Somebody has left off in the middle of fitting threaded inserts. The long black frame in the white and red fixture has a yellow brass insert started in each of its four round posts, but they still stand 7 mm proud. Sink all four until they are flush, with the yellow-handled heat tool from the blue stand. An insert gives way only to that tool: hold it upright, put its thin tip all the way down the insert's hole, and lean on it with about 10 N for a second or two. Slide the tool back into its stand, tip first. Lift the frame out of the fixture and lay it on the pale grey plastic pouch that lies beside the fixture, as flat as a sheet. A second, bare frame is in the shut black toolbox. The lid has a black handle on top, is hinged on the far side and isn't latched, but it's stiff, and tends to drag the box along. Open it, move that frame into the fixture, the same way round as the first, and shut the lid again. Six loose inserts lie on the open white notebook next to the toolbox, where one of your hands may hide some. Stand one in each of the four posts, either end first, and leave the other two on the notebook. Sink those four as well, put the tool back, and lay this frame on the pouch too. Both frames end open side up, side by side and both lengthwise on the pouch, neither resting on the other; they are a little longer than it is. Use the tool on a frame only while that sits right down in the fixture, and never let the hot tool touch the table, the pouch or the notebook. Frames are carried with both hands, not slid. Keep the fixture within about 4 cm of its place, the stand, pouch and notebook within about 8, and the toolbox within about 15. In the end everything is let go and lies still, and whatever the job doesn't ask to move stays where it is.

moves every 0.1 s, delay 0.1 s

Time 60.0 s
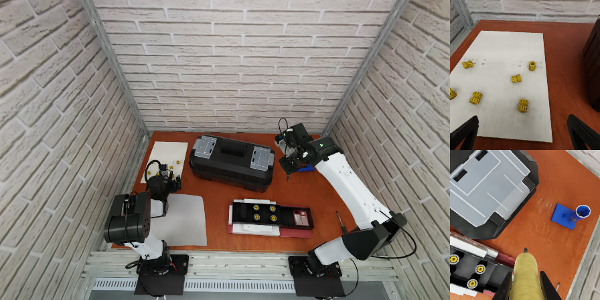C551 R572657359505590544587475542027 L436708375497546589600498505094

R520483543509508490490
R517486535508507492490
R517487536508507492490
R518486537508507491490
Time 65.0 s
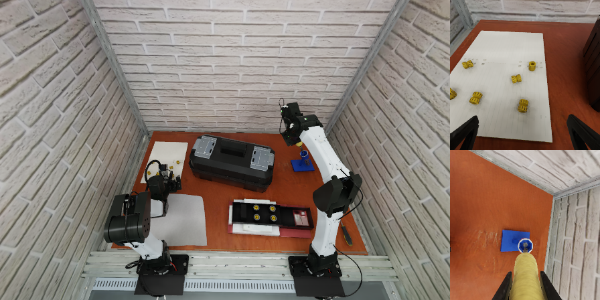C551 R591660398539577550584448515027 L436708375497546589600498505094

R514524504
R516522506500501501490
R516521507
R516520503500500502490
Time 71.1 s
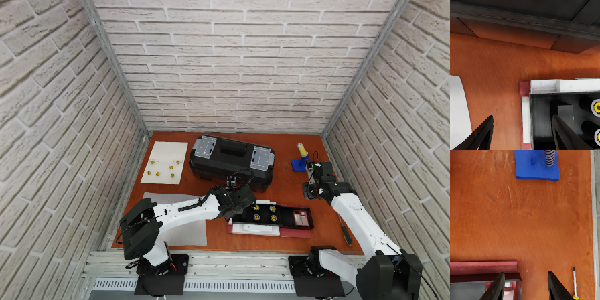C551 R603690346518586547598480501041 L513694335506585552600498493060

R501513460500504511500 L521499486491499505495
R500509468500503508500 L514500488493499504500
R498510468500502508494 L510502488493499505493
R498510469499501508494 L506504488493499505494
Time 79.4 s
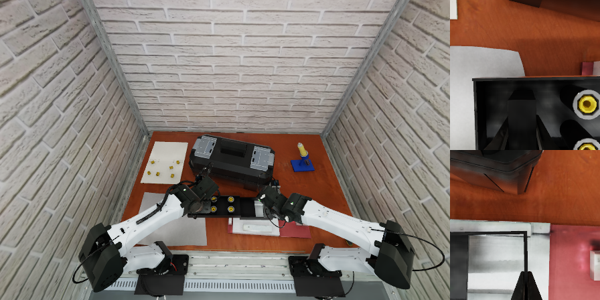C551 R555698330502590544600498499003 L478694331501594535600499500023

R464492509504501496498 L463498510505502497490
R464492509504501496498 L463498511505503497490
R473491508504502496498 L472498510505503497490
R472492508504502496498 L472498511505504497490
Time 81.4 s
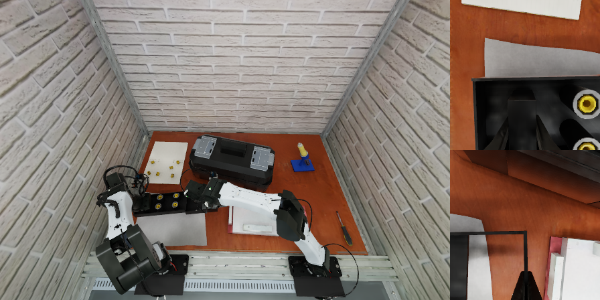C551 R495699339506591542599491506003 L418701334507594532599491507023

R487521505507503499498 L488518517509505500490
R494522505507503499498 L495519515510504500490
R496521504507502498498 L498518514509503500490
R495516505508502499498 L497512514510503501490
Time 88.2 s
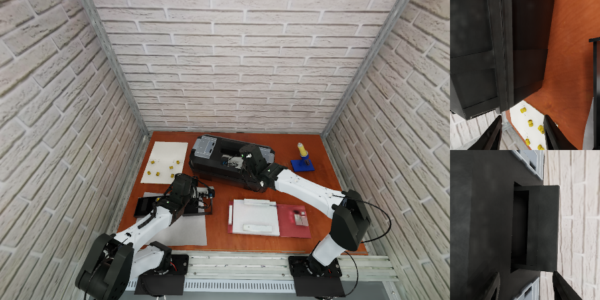C551 R525668379478554581510418557052 L473694360519557580491582444043

R490484517506498505500 L509486509507505502500
R491482515506498505500 L507485508507503500500
R491482512506498505500 L506484507507502499500
R492482511506498505500 L505483507507501498500
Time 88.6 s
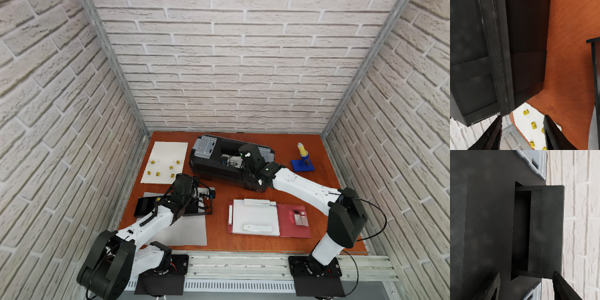C551 R525669381478554581509418557052 L473695361519557580486582445043

R492483511505498505500 L505484507506501498500
R492483511505498505500 L504485506506501498500
R494485509505498504500 L504486506505500498500
R496490505503499503500 L503488505504500498500
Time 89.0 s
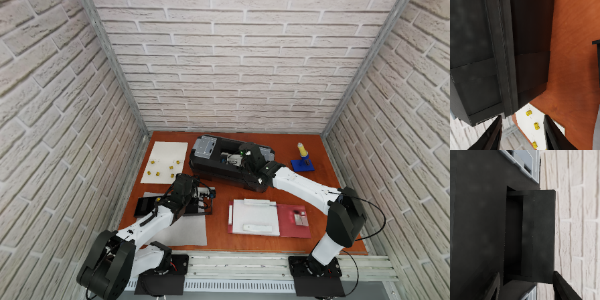C551 R524666383475550583511417554052 L474693362520554581486584448043

R497495502 L502490504503500499500
R499498501 L501491503
L500493502
L500495501
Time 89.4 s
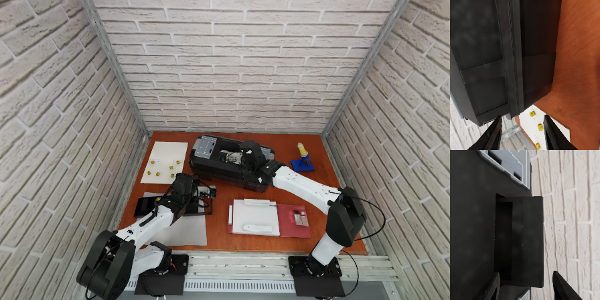C551 R523665384474549583512416553052 L475691362521552583486585450043

R501502500
R501502499
hold
hold
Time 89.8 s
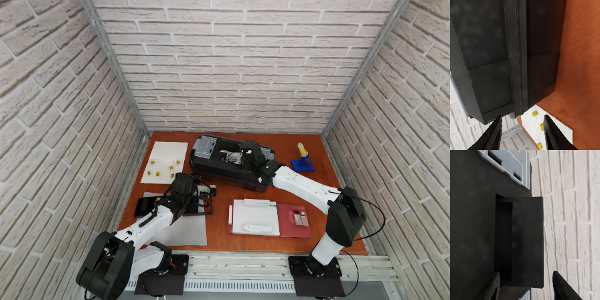C551 R523665384474549583512416553052 L475690363521552583486586450043

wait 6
R499505508
R497508515
R496510520
R495508519
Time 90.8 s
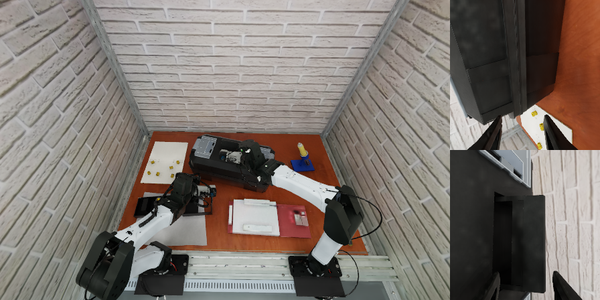C551 R523668387475550583512417554052 L475691362521552583486585450043

R494503515
R493499513502498502500
R493501511502498501500
R493502511
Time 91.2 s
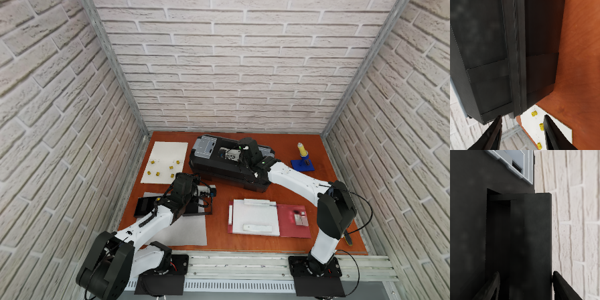C551 R522670391476551583513417554052 L475691362521552583486585450043

R493501510
R493501510
R494501508
R495500506
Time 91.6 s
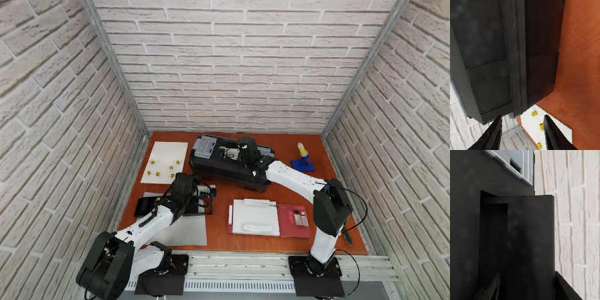C551 R521671393475550583513417554052 L475691362521552583486585450043

R496498504
R497498503
R497498503
R497498503
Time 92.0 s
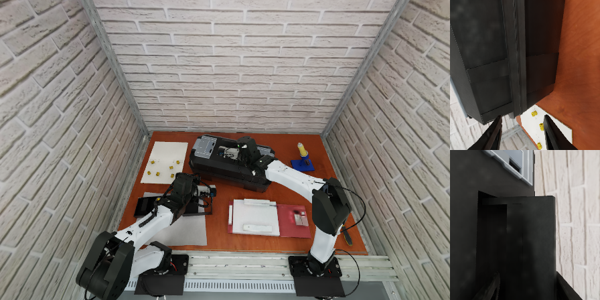C551 R521671394475550583512417554052 L475691362521552583486585450043

R497498502
R497498502
R499498501501499501460
R499498501501500500460
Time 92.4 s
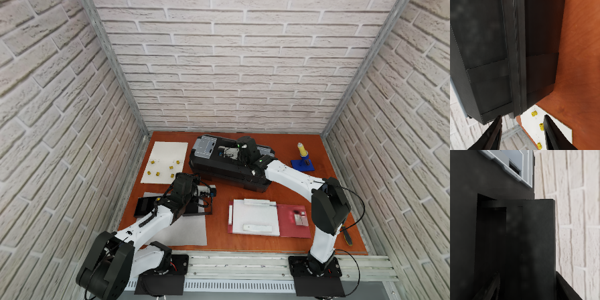C551 R520670395474548584513416553043 L475691362521552583486585450043

R499502498499500500460
R499501498500500500460
R500501499500500500460
hold
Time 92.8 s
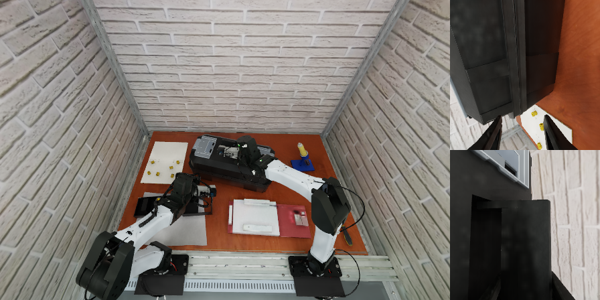C551 R520670395474549583513416553043 L475691362521552583486585450043

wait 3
R502498503496500501490
R503495507491500502490
R502492510487500503490
R503491510484499504490
R502490508484499504490
R501490506483499505490
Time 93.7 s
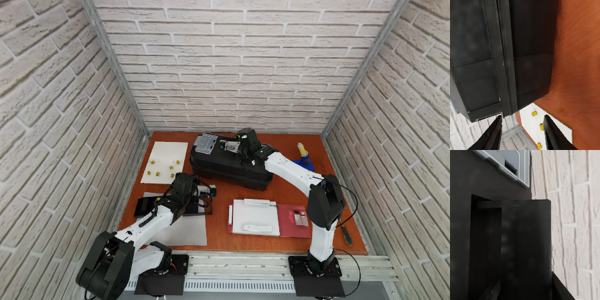C551 R522669401474558577515423562043 L475691362521552583486585450043

R501490503484499505490
R502491500486499505490
R502492498488499504490
R501493495489500504490
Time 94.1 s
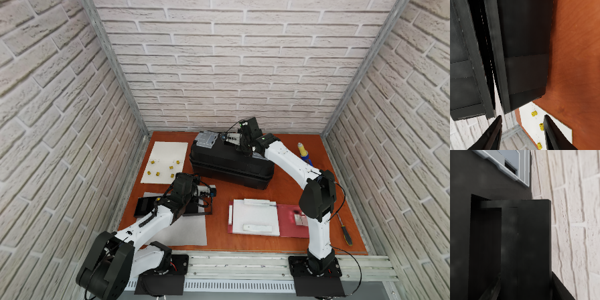C551 R523667405472566570517431571043 L475691362521552583486585450043

R500493496489499504490
R501494497489500504490
R501495495491500503490
R500496492494499503490
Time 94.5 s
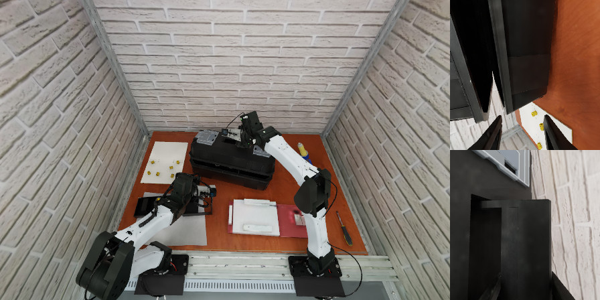C551 R523666406471570566518436575043 L475691362521552583486585450043

R500496491495500502490
R500497491495500502490
R500496491496500502490
R500497491496500502490
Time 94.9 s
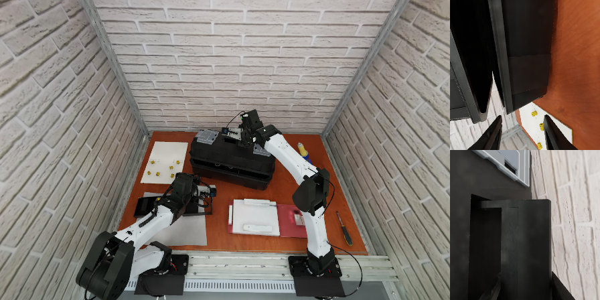C551 R524665407471570565518438576043 L475691362521552583486585450043

R500497492496500502490
R500497492496500502490
R500499493497500502490
R501500496
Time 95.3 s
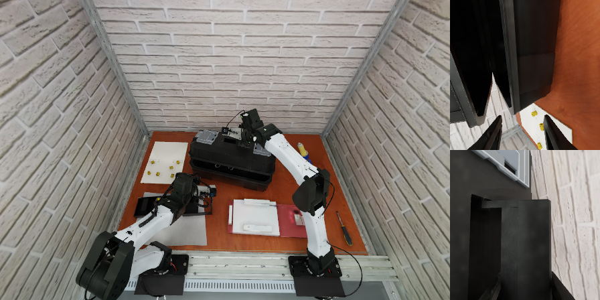C551 R523665406470571563519439577043 L475691362521552583486585450043

R501501497
R501501497
R500501497
R500501497
R500501497
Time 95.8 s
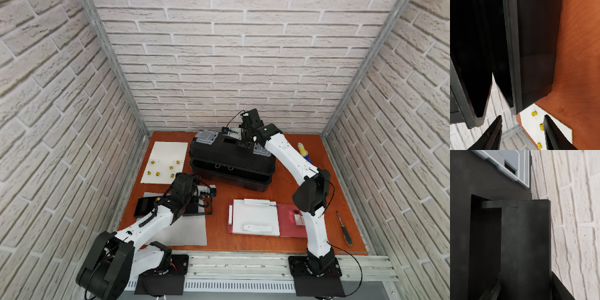C551 R523665405470571563519439577043 L475691362521552583486585450043

R501501497
R501501498
R501502499
R501502499
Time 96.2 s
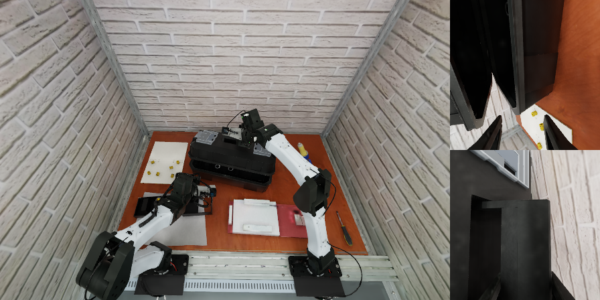C551 R523664405469571563519440577043 L475691362521552583486585450043

R501502500
R501502500
R501502500
R501502500
R501502500
R501502500
R500501499499500500520
R499501498499500500520
R499500500499500500518
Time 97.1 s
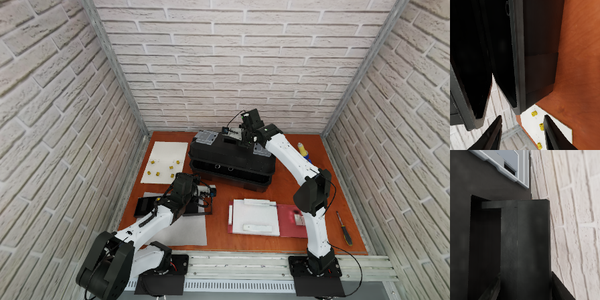C551 R523665404469572562520442579052 L475691362521552583486585450043

R500494508504498499500
R499490511507498498500
R498489512508497498500
R500482508509497498500 L502505511
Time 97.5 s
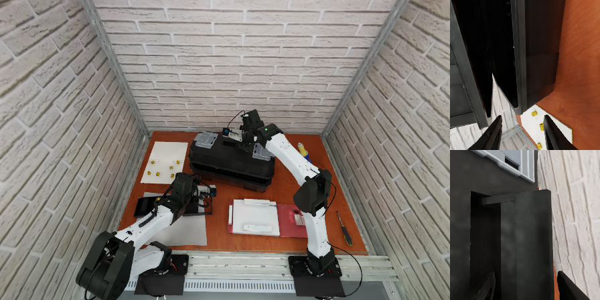C551 R524667401468576557522447582061 L475691362521552583486585450043

R504474505509497498500 L505509521
R506467500509497498500 L508515533
R509460496510497498500 L509517540
R506461500511497498500 L507509531503500498500
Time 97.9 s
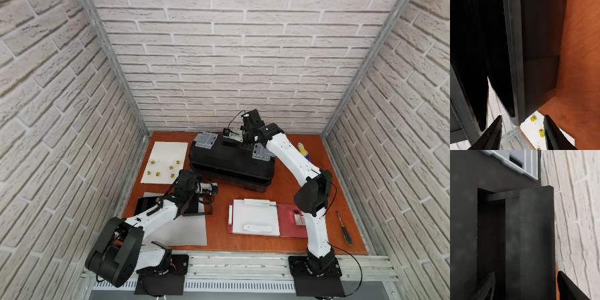C551 R525666399469577555522449583061 L476695368520554581485584448043

R506459501512497499500 L508505527504500498500
R507460502512497499500 L508505526504501498500
R509465492512497498500 L506505521503501498500
R510466484512497499500 L503505512
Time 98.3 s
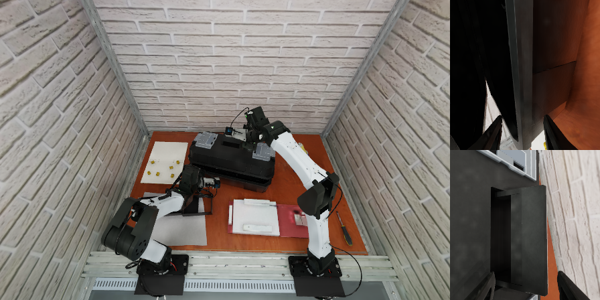C551 R527660395469578555522450584061 L479698377520553583486585449043

R511471475512497499490 L501501504
R510473474513498499490 L501501502
R502478486514498499494 L501502502
R499481487514498499492 L501502502500501499460
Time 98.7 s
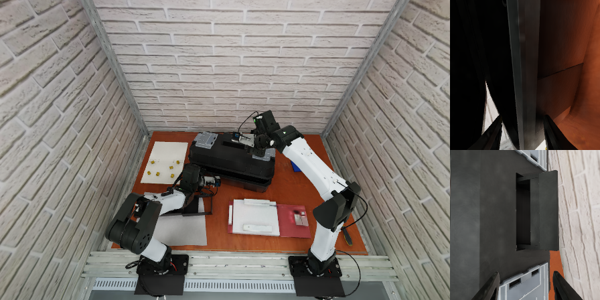C551 R534655380469579553522451585052 L479699378520552583486585450043

R500484487515498499492 L501502502500501499460
R503487485514498498500 L502497503502501499477
R503485483517500496492 L502497503502501499478
R502485484520503494492 L502497503502501499478
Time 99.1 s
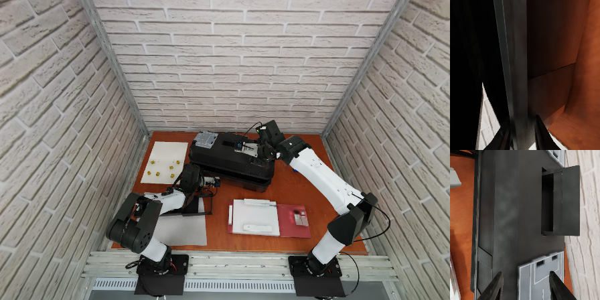C551 R536657370469579553521451585043 L479700378520554582486584448024

R502492488522507489489 L502497503
R503494495525511485492 L502497503
R504496503527515483489 L502497503
R507497505528517481493 L502497503
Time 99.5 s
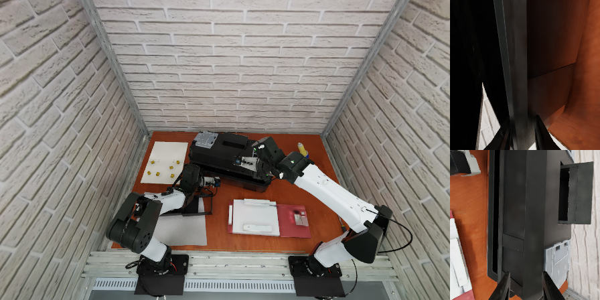C551 R536660358482576562517440578028 L479700378520554582486584448024

R509497506529518481490 L502497503
R509495505529518482493 L502497503
R509495505529519482489 L502497503
R508496506529519482492 L502497503
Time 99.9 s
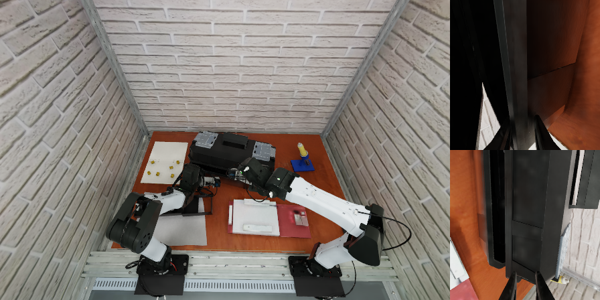C551 R538666353502568573514427567017 L479700378520554582486584448024

R505510507523514486492 L502497503
R505521507517510489500 L502497503
R503522507514506493500 L502497503
R496514509513503497500 L502497503
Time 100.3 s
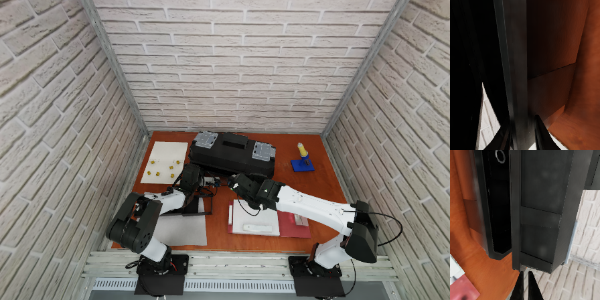C551 R543674351521557579512418556004 L479700378520554582486584448024

R491504510512501498500 L502497503
R490503511511500498496 L502497503
R490503511510500498500 L502497503
R491506511510499497500 L502497503
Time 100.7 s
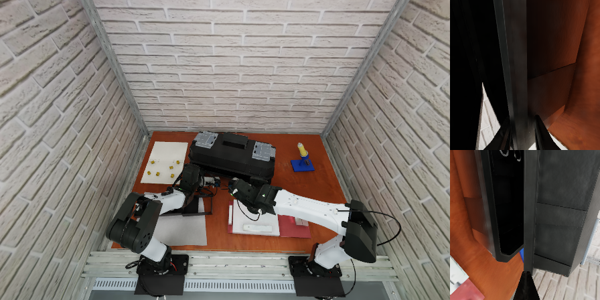C551 R543678351521555581514417554000 L479700378520554582486584448024

R491505510509499496500 L502497503
R491503510509499496500 L502497503
R491501511509499496500 L502497503
R491502510509499496500 L502497503
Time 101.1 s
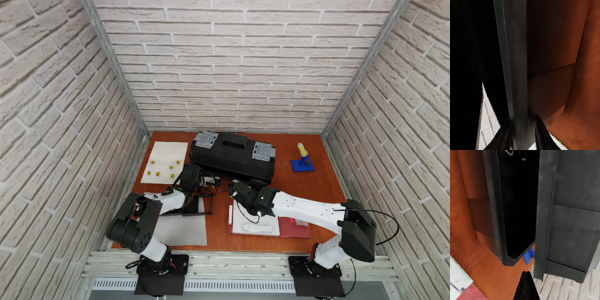C551 R543682351521555581514417553000 L479700378520554582486584448024

R492502510509499496500 L502497503
R492500510508499495500 L502496503
R492496510508499495500 L502497503
R492494510509499496500 L502497503
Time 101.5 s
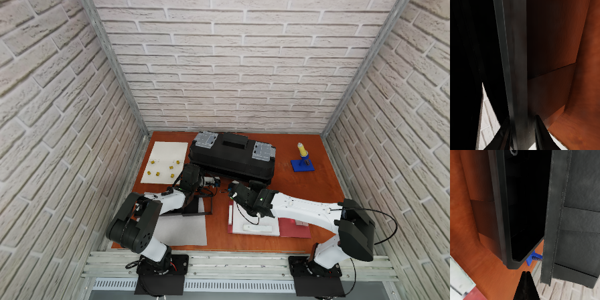C551 R542684351521555581514416553000 L479700378520554582486584448024

R493493509509499496500 L502497503
R493493509508499496500 L502497503
R493493509508499495500 L502497503
R494493508507499495500 L502497503
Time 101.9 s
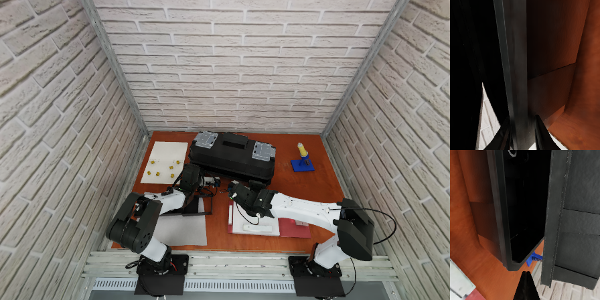C551 R542684352521554582514416552000 L479700378520554582486584448024

R495493507506499496500 L502497503
R497492505505500498500 L502497503
R498493504503500500500 L502497503
R498496502 L502497503
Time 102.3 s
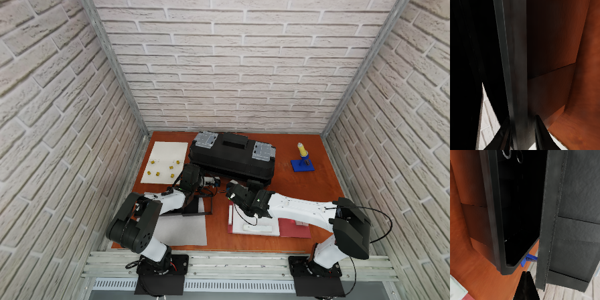C551 R541683353522549584510413548000 L479700378520554582486584448024

R498498501 L502497503
L502497503
L502497503
R499508510 L502497502
R499516520 L502497502
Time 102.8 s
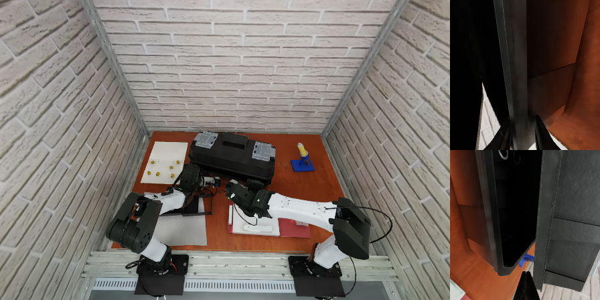C551 R541683354522548585510412547000 L479700378520554582486584448024

R499521529 L502498502
R501524533 L502499502
R502505528 L502499501
R502485522 L502499501
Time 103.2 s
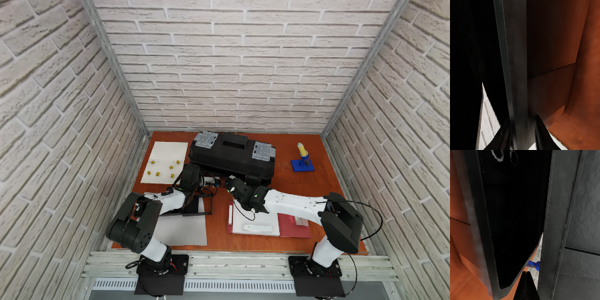C551 R540687362524547585510412546000 L479700378520554582486584448024

R501479514499497501500 L502499501
R502465519501499503500 L502500501
R504453524503500504500 L502500500
R504451524505501505500
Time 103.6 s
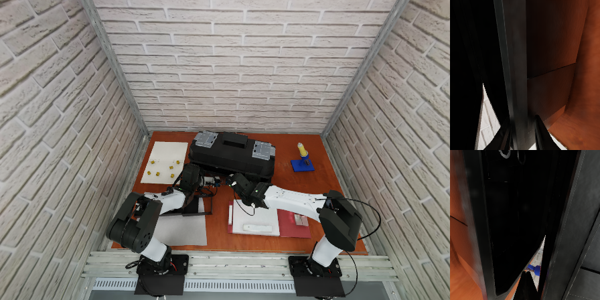C551 R541687365523552583505415552000 L479700378520553582486585448024

R505447527506501506500
R507446528506501506500 L501501498
R507450526506501506500 L501501498
R509449531507502506500 L501501498
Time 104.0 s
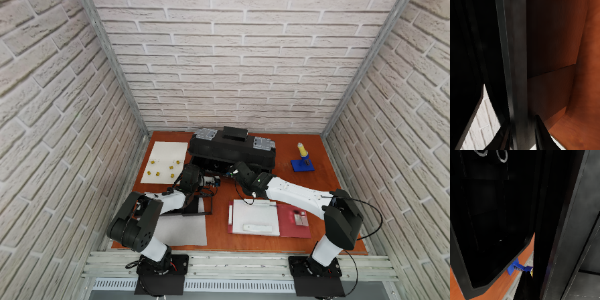C551 R541677371523552582505415552000 L479700379520552583488585449024

R511452533506501505500 L501501498
R511459529505501505500 L501501498
R512463533504501504500 L501501498
R513468535503501502500 L501501498
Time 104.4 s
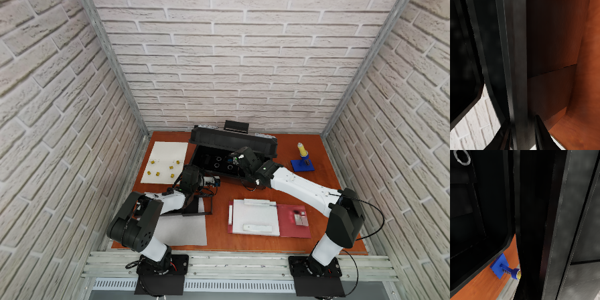C551 R543665379521550584509413549000 L479700378520551583489586450024

R512474531 L501501499
R513476534
R514478537
R512481533
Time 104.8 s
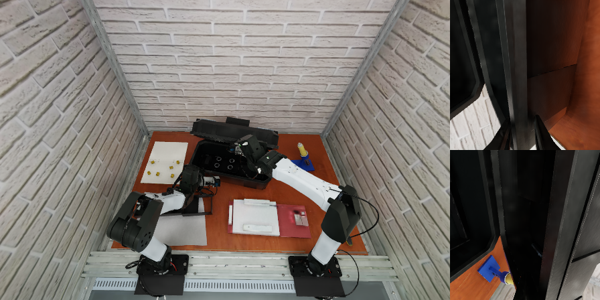C551 R545659387522549584509413549000 L479700378520551583488586450024

R514482537
R514484538
R512485534
R512488533
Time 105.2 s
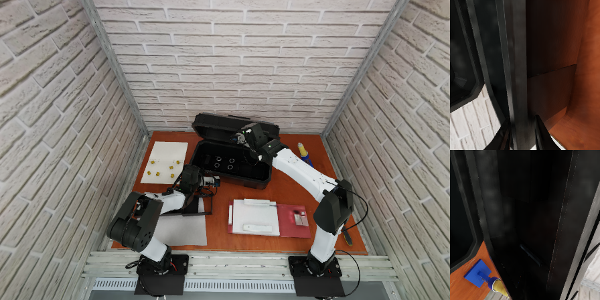C551 R549655399523549584509413548000 L479700379521551583488586450024

R510491529
R510492529
R509493526
R507495518
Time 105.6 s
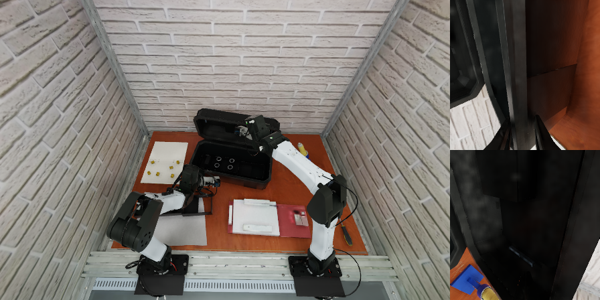C551 R551653406523549584509413548000 L479700379521551583488586450024

R506495516
R506495515
R506496516
R507496516
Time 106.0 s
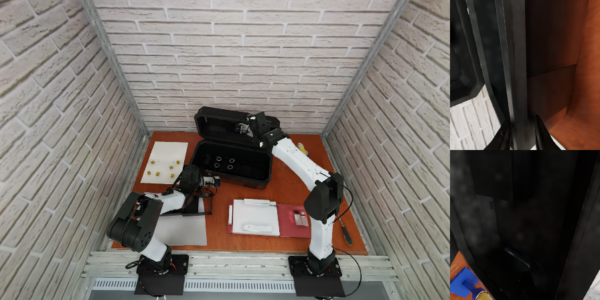C551 R552653410523549584509413548000 L479700379521551583488586450024

R506496515
R506496515
R506496514
R506496511
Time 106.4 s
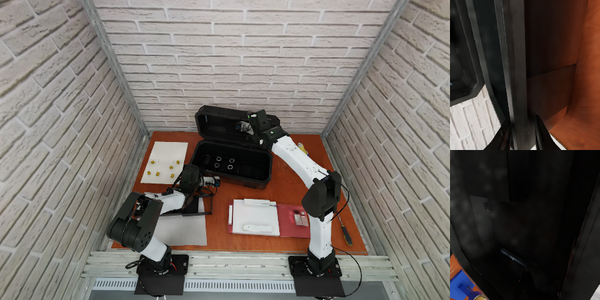C551 R552653413523549584509413548000 L479700379521551583487586450024

R505497509
R505497507
R505496507
R504496507
